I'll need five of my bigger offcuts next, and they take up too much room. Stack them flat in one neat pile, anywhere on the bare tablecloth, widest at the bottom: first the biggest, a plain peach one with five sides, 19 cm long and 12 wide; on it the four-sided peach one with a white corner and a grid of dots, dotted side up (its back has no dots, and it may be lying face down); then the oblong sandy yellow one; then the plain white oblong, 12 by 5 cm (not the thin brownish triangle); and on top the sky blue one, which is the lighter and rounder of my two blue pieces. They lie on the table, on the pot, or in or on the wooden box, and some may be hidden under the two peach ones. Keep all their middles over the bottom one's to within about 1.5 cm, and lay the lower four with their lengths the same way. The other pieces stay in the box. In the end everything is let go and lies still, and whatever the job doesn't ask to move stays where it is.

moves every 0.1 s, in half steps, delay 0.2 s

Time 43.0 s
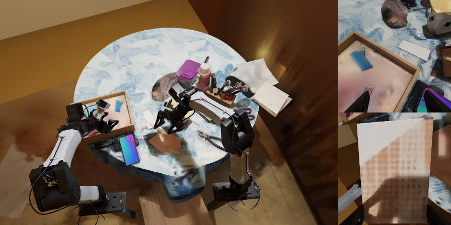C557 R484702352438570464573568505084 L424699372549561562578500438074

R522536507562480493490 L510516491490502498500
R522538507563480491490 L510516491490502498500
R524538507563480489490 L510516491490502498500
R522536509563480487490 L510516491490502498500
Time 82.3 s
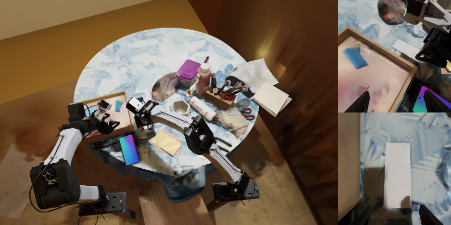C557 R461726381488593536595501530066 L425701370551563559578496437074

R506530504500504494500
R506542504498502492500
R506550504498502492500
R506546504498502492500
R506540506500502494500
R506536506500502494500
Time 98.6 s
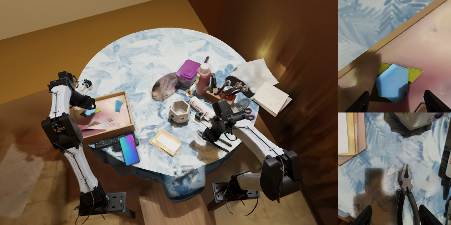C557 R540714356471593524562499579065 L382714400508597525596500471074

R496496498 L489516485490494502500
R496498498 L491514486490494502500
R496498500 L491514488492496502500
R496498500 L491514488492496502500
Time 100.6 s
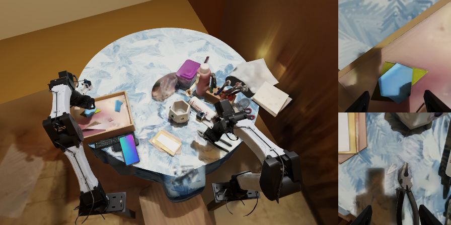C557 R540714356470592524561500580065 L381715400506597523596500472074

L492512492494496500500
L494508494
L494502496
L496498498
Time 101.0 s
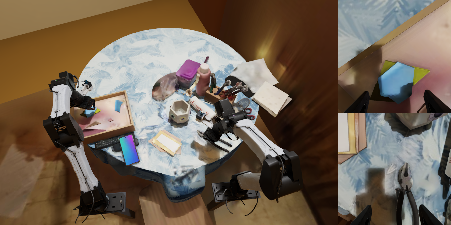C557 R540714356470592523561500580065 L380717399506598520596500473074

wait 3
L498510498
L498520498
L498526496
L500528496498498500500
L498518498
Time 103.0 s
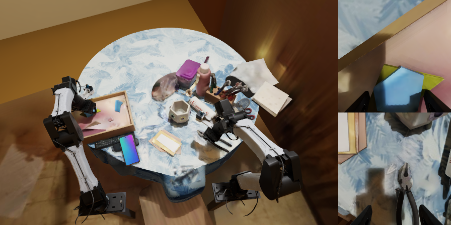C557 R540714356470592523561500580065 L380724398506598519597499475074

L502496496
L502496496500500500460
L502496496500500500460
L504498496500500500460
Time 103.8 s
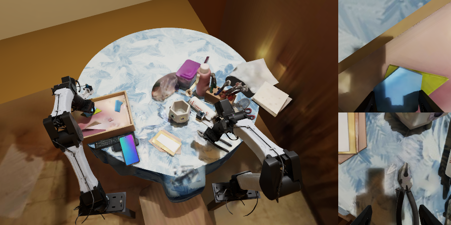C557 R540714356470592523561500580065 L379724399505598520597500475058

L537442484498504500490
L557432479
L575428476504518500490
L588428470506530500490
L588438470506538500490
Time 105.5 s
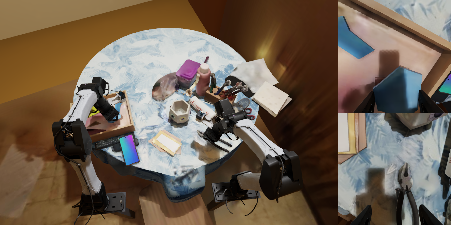C557 R540714356470592523561500580065 L423713380513599509565499424058

L592482471508544492490
L590484468506544492490
L590484466506544492490
L590486466506544492490
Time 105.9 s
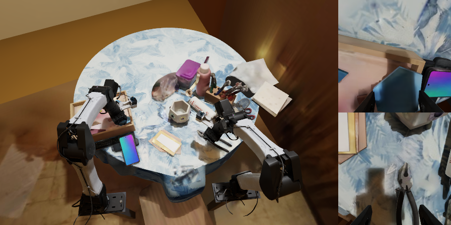C557 R540714356470592523561500580065 L434714376515599507549499413058

L592488465506544492490
L590488466506544492490
L590490466504544492490
L588492466504544492490
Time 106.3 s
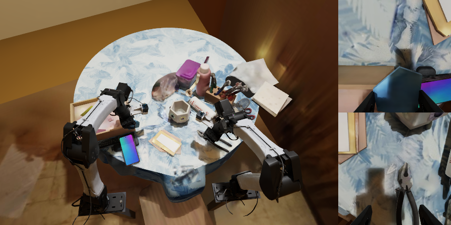C557 R540714356470592523561500580065 L448715370516599503528499404058

L588498462502544492490
L588504462502544492490
L586510460500544492490
L586516460498544494490
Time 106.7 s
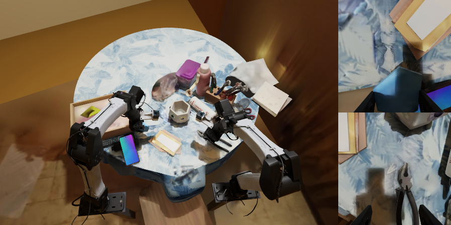C557 R540714356470592523561500580065 L459716366517598502509501400058

L586524460496544494490
L584532460496544496490
L584532464496544496490
L561518477498532494490
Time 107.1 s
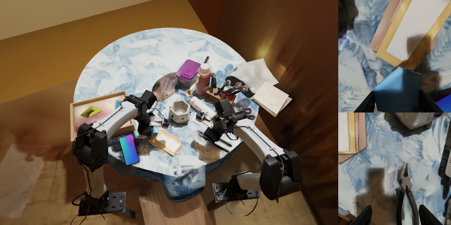C557 R540714356470592523561500580065 L472718360518598499488501401058

L557516483498530494490
L553510487498526492490
L555512487498526492490
L551510484498524492490
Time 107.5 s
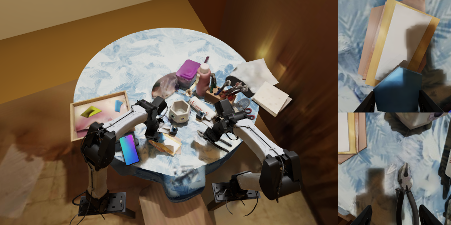C557 R540714356470592523561500580065 L480723356516599495472500404058

L543510486498520492490
L534510492498516492490
L530512493498512494490
L528514491496512494490
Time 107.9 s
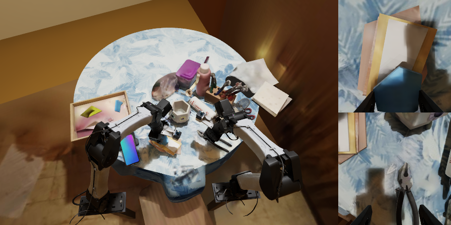C557 R540714356470592523561500580065 L484726354517598495464501407058

L529516489496512496490
L527516489496512496490
L525514489496510496490
L520510491496508494490
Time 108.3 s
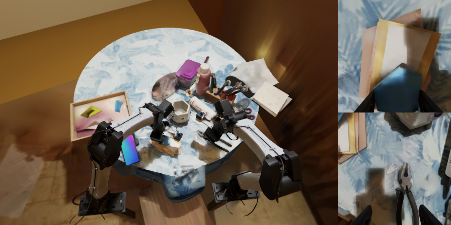C557 R540714356470592523561500580065 L486728354517598494461501408058

L518504491496506494490
L515504489496506496490
L513504487494506496490
L513504487494506498490
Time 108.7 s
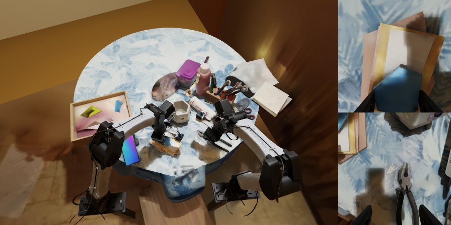C557 R540714356470592523561500580065 L487729355517598495460503408058

L511504485494506498490
L511504485494506498490
L511504485494506498490
L511504485494506498490
L511504487494506498490
L511504487494506498490
L506504490494504498490
L504502494
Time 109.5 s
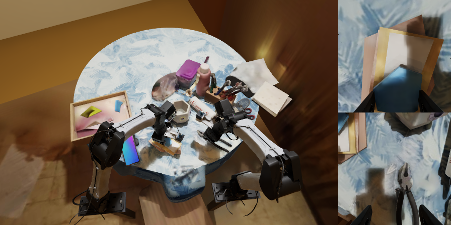C557 R540714356470592523561500580065 L489729354518598494459502409058

L502502494
L502502494
L502502496
L502502496
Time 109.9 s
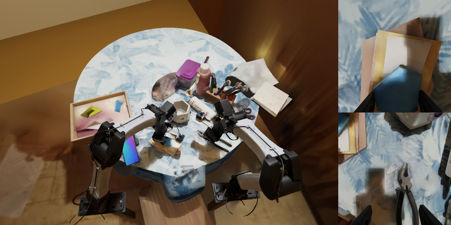C557 R540714356470592523561500580065 L489729354518598493458502409058

L502502496
L502500496
L502500496
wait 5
L502496502
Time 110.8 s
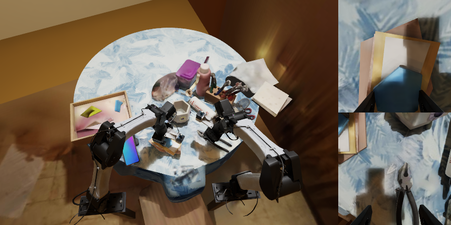C557 R540714356470592523561500580065 L489730353518598492458500409058

L502496502
hold
hold
hold
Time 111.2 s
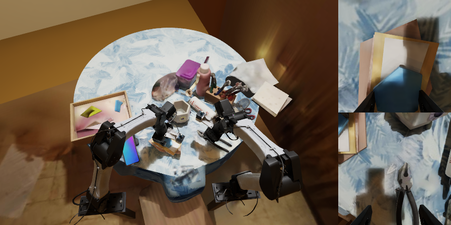C557 R540714356470592523561500580065 L489729353519598492457500410058

L502502500
L502504498502504498490
L504508498502506498490
L506510496502508498490
L504510496
L502510496
L502510496500502500516
L500510496500500500516
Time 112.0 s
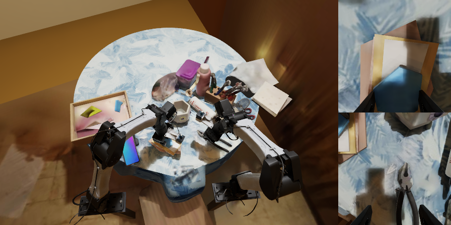C557 R540714356470592523561500580065 L490729353519598492455502411058

L500510496500500500514
L500510496
L500510494
L500510494
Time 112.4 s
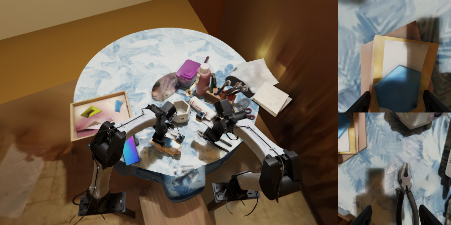C557 R540714356470592523561500580065 L490729353519598492455502411072

L500500494
L498492494
L490468498
L482446499
L462434508
L441432513
L419434520
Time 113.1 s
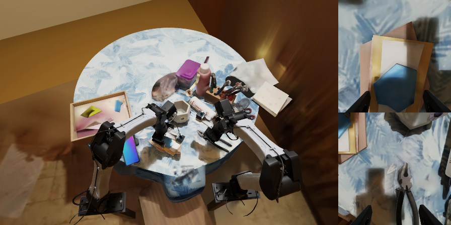C557 R540714356470592523561500580065 L489726353518598490454500411072

L413438522
L437454509
L446464503
L448474499
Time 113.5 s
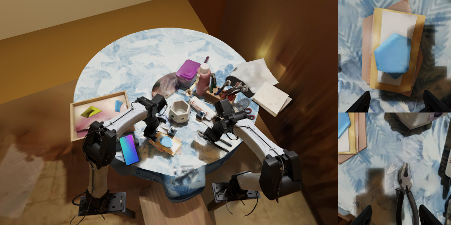C557 R540714356470592523561500580065 L477719358519598492456501410072

L448476497
L452478498
L458478496
L466480494
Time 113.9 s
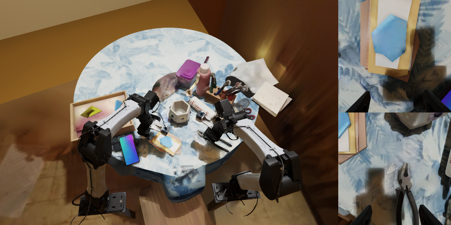C557 R540714356470592523561500580065 L471718359519598491455501411072

L468482492
L468482492
L470482493
L470482493
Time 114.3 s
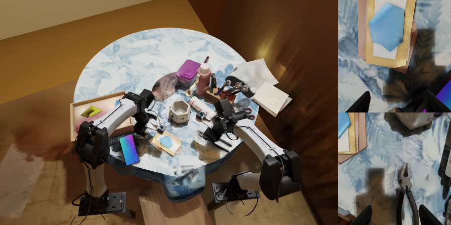C557 R540714356470592523561500580065 L467717360519598491454501411072

L470482493
L474482493
L480484491
L487484489
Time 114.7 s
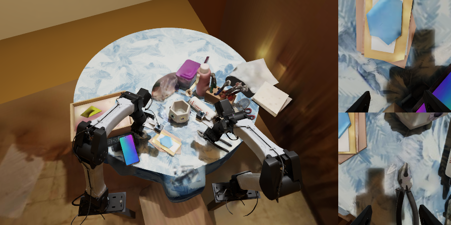C557 R540714356470592523561500580065 L464716361519598491454501411072

L489484489
L489484489
L491484490
L491484490
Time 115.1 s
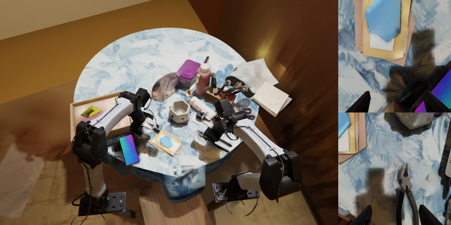C557 R540714356470592523561500580065 L464716361519598491453501412072

L491484490
L491484490
L491484490
L490486492
L492492496
L494500498
L496506498
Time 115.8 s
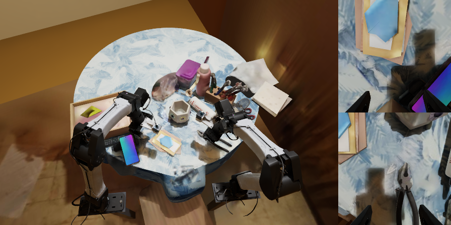C557 R540714356470592523561500580065 L463714360520598492454502411072

L498506498
L498504498
hold
hold
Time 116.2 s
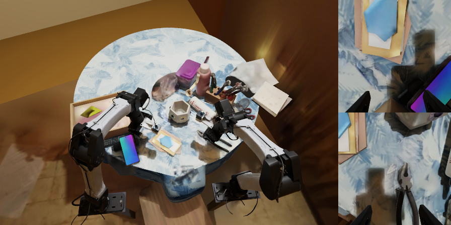C557 R540714356470592523561500580065 L463714359519598492454502411072

hold
hold
hold
hold
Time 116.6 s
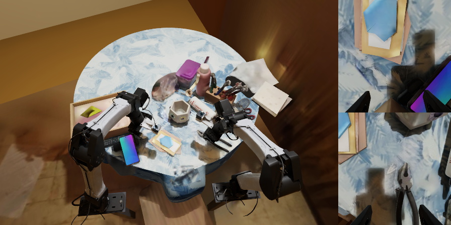C557 R540714356470592523561500580065 L463714359519598492454502411072

hold
hold
hold
hold
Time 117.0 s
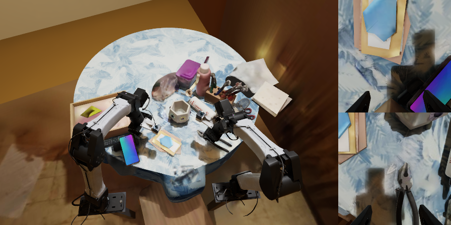C557 R540714356470592523561500580065 L463714359519598492454501411072

hold
hold
hold
hold
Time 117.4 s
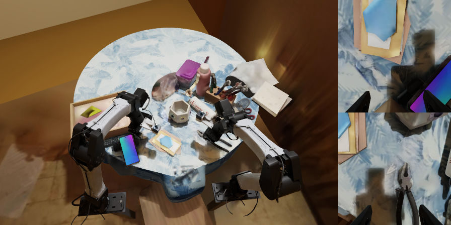C557 R540714356470592523561500580065 L462714359519598492454501411072

done
